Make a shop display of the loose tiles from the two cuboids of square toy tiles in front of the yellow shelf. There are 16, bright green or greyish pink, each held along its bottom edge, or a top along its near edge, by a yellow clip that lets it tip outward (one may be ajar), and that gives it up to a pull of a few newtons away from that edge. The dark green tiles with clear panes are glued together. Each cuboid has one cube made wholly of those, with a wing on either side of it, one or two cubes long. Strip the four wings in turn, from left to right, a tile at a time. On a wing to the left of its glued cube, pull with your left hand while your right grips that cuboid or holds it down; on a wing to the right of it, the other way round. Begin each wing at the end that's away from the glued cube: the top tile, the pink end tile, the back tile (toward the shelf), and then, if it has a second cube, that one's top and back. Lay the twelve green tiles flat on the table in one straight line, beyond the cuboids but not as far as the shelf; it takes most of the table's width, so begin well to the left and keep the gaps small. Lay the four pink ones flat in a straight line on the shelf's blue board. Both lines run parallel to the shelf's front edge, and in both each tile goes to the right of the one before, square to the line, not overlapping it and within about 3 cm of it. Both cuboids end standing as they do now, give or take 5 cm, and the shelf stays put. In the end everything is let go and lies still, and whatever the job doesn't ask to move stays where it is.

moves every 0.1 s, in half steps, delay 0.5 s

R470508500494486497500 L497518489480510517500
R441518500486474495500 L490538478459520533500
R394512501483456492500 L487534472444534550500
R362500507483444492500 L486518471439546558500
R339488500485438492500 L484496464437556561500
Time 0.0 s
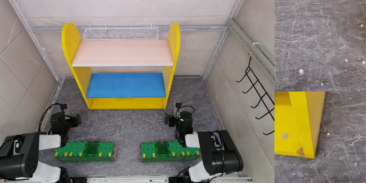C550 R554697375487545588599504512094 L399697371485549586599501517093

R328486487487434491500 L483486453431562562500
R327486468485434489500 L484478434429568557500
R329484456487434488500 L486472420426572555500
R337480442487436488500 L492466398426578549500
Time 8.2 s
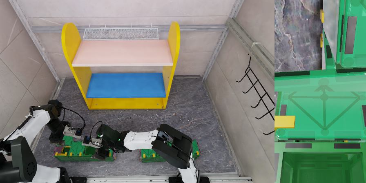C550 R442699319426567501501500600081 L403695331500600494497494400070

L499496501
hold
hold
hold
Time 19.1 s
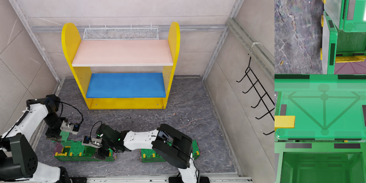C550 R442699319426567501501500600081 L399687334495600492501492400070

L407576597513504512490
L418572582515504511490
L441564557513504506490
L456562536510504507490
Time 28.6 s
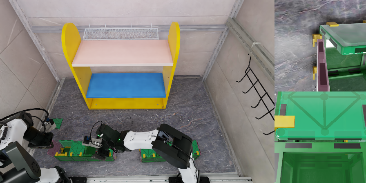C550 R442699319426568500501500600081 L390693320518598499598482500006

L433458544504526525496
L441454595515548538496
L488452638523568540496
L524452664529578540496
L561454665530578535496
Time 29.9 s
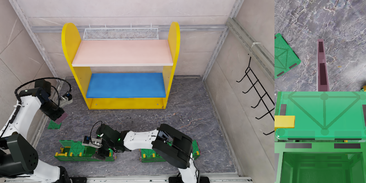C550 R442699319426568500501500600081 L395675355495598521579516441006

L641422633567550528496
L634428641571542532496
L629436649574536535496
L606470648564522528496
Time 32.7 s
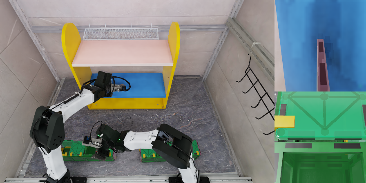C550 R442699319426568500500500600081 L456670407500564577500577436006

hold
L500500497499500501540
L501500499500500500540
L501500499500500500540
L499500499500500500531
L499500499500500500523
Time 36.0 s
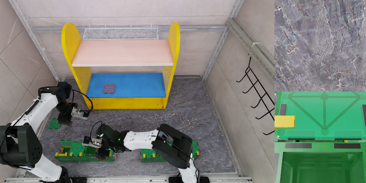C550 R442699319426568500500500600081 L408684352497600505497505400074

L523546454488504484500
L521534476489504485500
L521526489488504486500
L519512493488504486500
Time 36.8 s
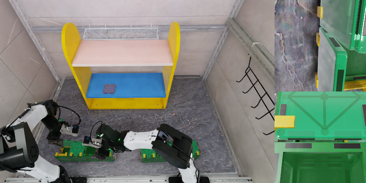C550 R442699319426568500500500600081 L400699331511598482502482402074

L519490479488502486500
L517490478488502489500
L514492478490502491500
L510494480491502495500
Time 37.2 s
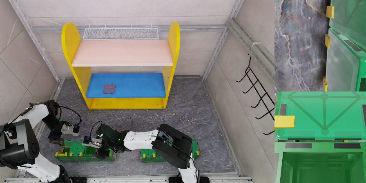C550 R442699319426568500500500600081 L400701333512598482502481402074

L505496486493502496500
L502498491
hold
hold
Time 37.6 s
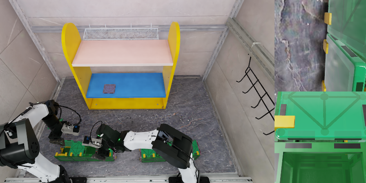C550 R442699319426568500500500600081 L401701333515597481502480402074

hold
hold
L499500501501500501460
L499500501501500501460
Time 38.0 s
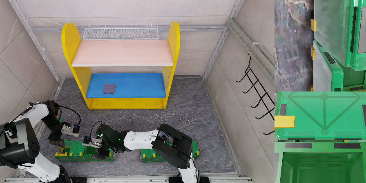C550 R442699319426568500500500600081 L402700330517596477500477403074

L499500501501500501460
L499500501501500501465
L499500501501500501475
L499500501500500500495
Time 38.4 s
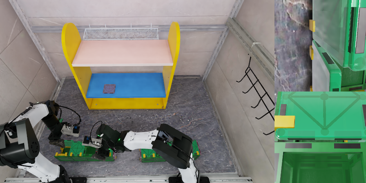C550 R442699319426568500500500600081 L402700330517596477500476403074

L498500496
hold
R508514500498502496490
R515528498495502490490
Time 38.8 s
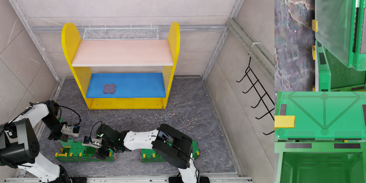C550 R442699318426567500500500600081 L402700331517596477500477403006

R533556490492504479490 L500494500500500500496
R550582483487504467490 L502488504501500499496
R557590482487504464490 L503480506
R564598480485504460490 L503474508504500498496
R564598480485504460490 L503468508
R564598480485504460490 L503466506
R553582483487502467490 L503464506500498500496
R542568487489502474490 L503466503
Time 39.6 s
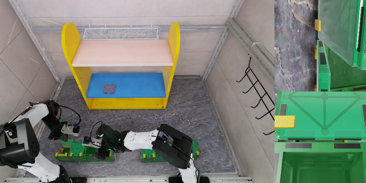C550 R442699319426567500500500600081 L402700331517596478500478403006

R518532492495500487490 L501472501
R496496499500498503490 L501478499499500501496
R497496497 L501484499
L501488501
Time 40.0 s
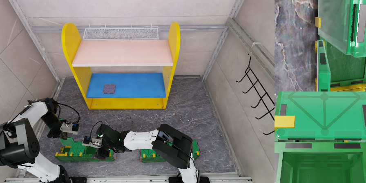C550 R442699319426567501501500600081 L402697332518596478500478403006

L501492501
L502494504
L502494504
L500494506
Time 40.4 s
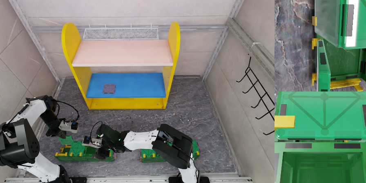C550 R442699319426567501501500600081 L402694332518596477500476403006

L499496504
L497496503
L499496501
L499496501
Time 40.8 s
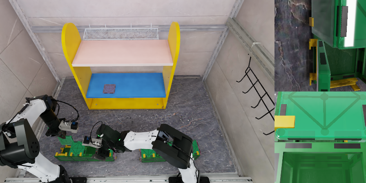C550 R442699319426567501501500600081 L402693332518595476499475403006

hold
hold
hold
hold
L490488520498490509496
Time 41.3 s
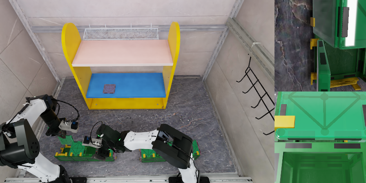C550 R442699319426567501501500600081 L402692332518596476499476403006

L478476539498482517496
L460480569506458541496
L444500579512440562496
L444518568516424574496
L442526564524416581496
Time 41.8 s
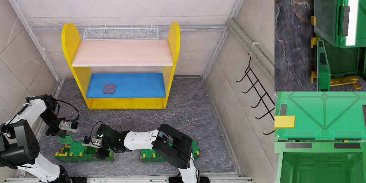C550 R442699319426567501501500600081 L402692333517596477500477403006

L442520564538410583496
L444516562548406584496
L449516559559406581496
L453514558569408579496
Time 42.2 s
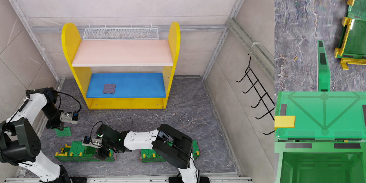C550 R442699319426567501501500600081 L398687342500599484521484404006

L464518549579412577496
L473518545589416575496
L488526546594428566496
L500532548599438557496
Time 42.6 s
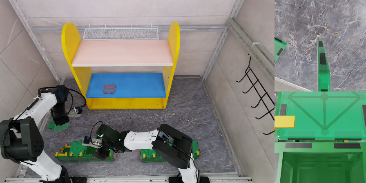C550 R442699319426567501501500600081 L393688349471595492553509416006

L509536559588458539496
L515538570578472524496
L500548554556484516496
L485560532535488512496
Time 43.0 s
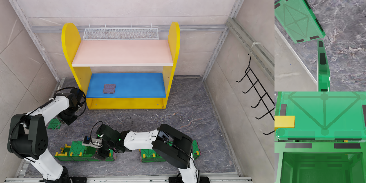C550 R442699319426567501501500600081 L392691355438578502569556455006

L474560508516492512496
L472552499508494512496
L476530500506494511496
L478514504506496511496
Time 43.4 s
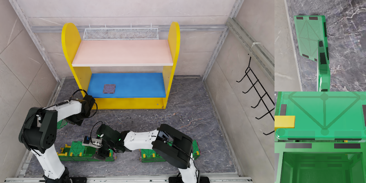C550 R442699319426567501501500600081 L396698362425564514564577491006

L482506505506496511496
L483504504506496511496
L482504502506496511496
L482506502506496511496
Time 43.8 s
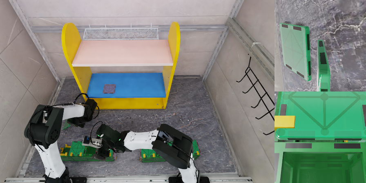C550 R442699319426567501501500600081 L395706362423562516563578496006

L484506499503498508496
L489504498502498507496
L494500500
hold
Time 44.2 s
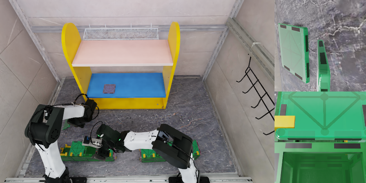C550 R442699319426567501501500600081 L395707363423562516562578497006

hold
hold
hold
L501502499499500499540
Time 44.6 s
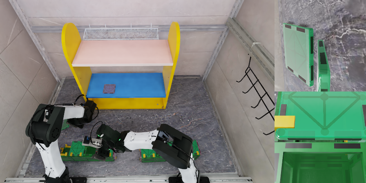C550 R442699319426567501501500600081 L393707363420558516559581500006

L501502499499500499540
L501502499499500499540
L500502500499500499521
L501502501500500497514
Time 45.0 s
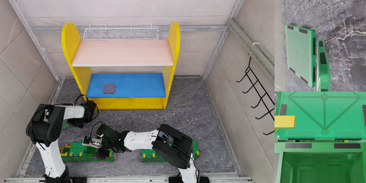C550 R442699319426567501501500600081 L392707363420558516558581500006

hold
hold
hold
hold
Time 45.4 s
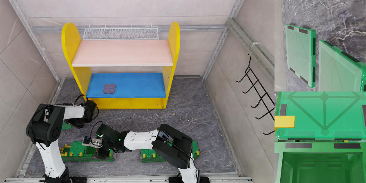C550 R442699319426567501501500600081 L392707363420558516558581500056

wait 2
L518492495499498499500
L532482488496498499500
L543476488494498500500
L549478485492500500500
L548466474495492490500
L546452461499484483500
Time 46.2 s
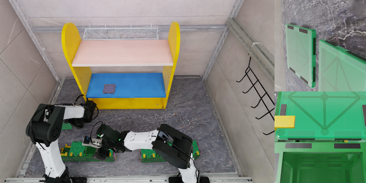C550 R442699319426567501501500600081 L392707363420558516558581500065

L539452427513462468500
L533450398523444456500
L527444387536424449500
L527444387541412446500
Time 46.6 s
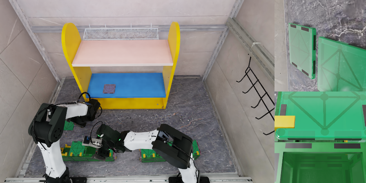C550 R442699319426567501501500600081 L398703363420558516559581501065

L533448389540406444500
L537450388538402443500
L543450387533398443500
L548452384528396445500
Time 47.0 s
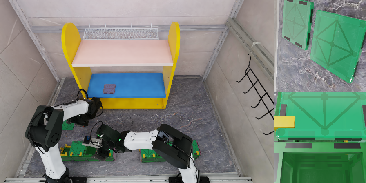C550 R442699319426567501501500600081 L404697356428569508569570519065

L554456384518394444500
L559460384514392443500
L570468393507402439500
L582474404501410436500
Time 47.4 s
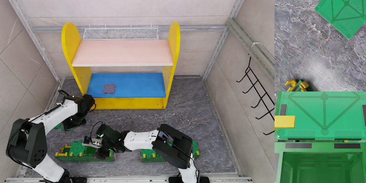C550 R442699319426567501501500600081 L408687344449586502567539564065

L570500429495440449500
L556522450490464464500
L531540460485480481500
L514546470484488491500
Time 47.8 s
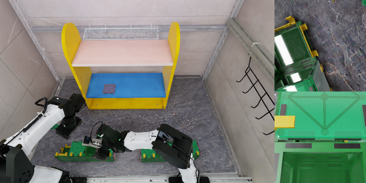C550 R442699319426567501501500600081 L414680333472596499538512592065

L506530478488494495500
L506516484493498496500
L507506490494498495500
L506506487494498495500
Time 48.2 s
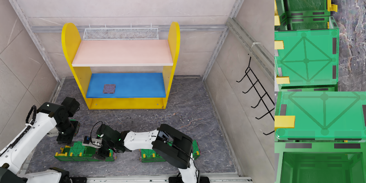C550 R442699319426567501501500600081 L423678323498600497505503600065

L505506486493500496500
L505504486493500496500
L505504486494500497500
L502502489
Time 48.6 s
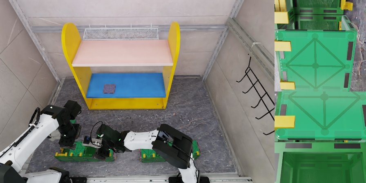C550 R442699319426567501501500600081 L423682321499600493502507600065

L501502490
L501500493
L500500494
L498500496
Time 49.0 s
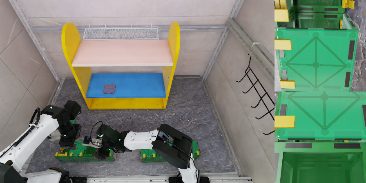C550 R442699319426567501501500600081 L424683321501600493501507600065

hold
hold
hold
hold
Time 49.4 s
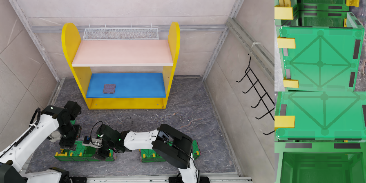C550 R442699319426567501501500600081 L424683320501600492501508600065

L500498500500500500529
L500498500500500500529
L500500500500500500515
hold
hold
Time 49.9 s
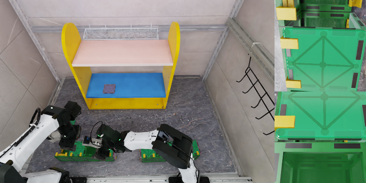C550 R442699319426567501501500600081 L424683319501600491501509600065

hold
L498516511506500500500
L493534520508500500500
L493546520508500500500
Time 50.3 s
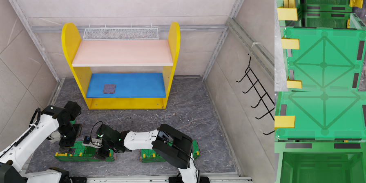C550 R442699319426567501501500600081 L424683319501600490501510600093

L493546523508500500500
L497542521508502500500
L497540519507502498500
L496536513504502501500
L496532507501502501500
L498520509
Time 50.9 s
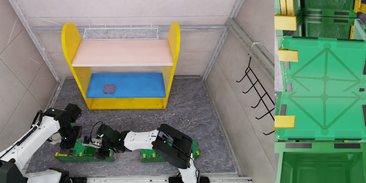C550 R442699319426567501501500600081 L423688319501599490500510599093

L498512509
L498506511
L498504511
L498504509
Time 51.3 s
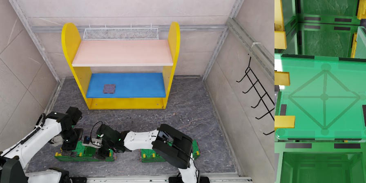C550 R442699319426567501501500600081 L423694318501599490499510599093

L498504509
L496504507
L496502504
L497502503
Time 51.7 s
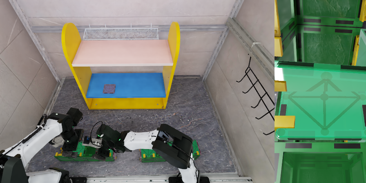C550 R442699319426567501501500600081 L423696318501599489499511599093

hold
hold
hold
L500500500500500500467
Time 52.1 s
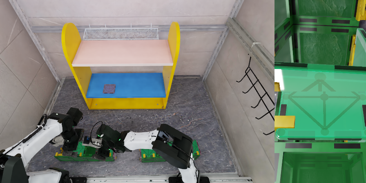C550 R442699319426567501501500600081 L423696319501600490500510600093

L500500500500500500467
L500500500500500500482
L500500500500500500490
L500500500500500500490
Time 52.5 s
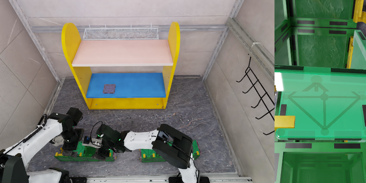C550 R442699319426567501501500600081 L422696320501600491500509600093

L500500500500500500490
hold
L500500497
R506512500498500496490
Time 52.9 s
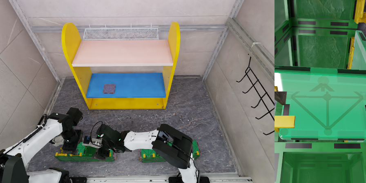C550 R442699319426567501501500600081 L422696320501600491500509600070

R513524498497500489490
R523542480491496483490 L501498514507500498490
R531560463488492478490 L503498530514500499490
R543576458484492470490 L504496547520500499490
R557594455481492461490 L506494562525498499490
R557594455483492463490 L506494570527498497490
R554592455481492464490 L507492579527498497490
R554592455481492464490 L505492580521498498490
R554592455481492464490 L503490565513500498490
R539570465486494474490 L501488541500502500490
R524546476489494482490 L498486526493502499490
R511520491495498490490 L499484513489502501490
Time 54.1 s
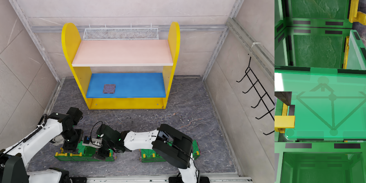C550 R442699319426567501501500600081 L423696322501600494500506600070

R497496506500502500490 L497482500484500499490
R497498506 L498484493487500499490
R499498504 L500486494493500499490
R499498504 L501488496
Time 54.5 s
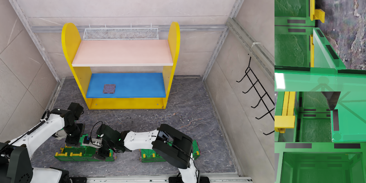C550 R442699318426567500500500600081 L423697330501600498500502600070

R499500504 L501488499
R499500504 L503488500
R499498504 L503488500
R499498504 L503490503
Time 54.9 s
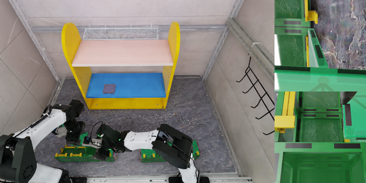C550 R442699318426567500500500600081 L422696331500600492500508600070

R499498504 L503492503
R499498504 L503496500
R499498504
R499500504
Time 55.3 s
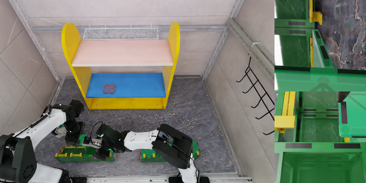C550 R442699318426567500500500600081 L422696330500600491500509600070

R499498504
R499498504
R499500504
hold
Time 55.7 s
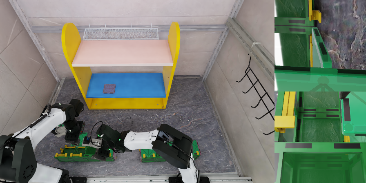C550 R442699318426567500500500600081 L422694331500600491500509600070

hold
L493480507502504504490
L487460515502506507490
L482440565520508507490
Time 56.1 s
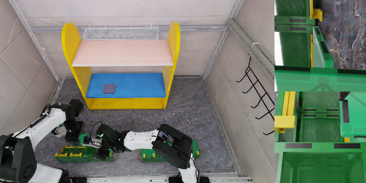C550 R442699318426567500500500600081 L422694331501600490500510600070

L478436607536508505490
L475492623523504505490
L474552627504502501490
L469606618489500501490
L469622612489498501490
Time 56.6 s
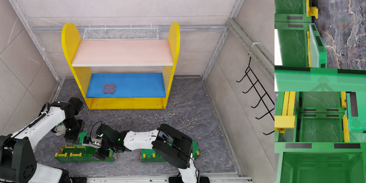C550 R442699318426567500500500600081 L422690333501600493501507600070

L475596605504500498490
L482572603514500499490
L486562569514502499490
L488564540508502500490
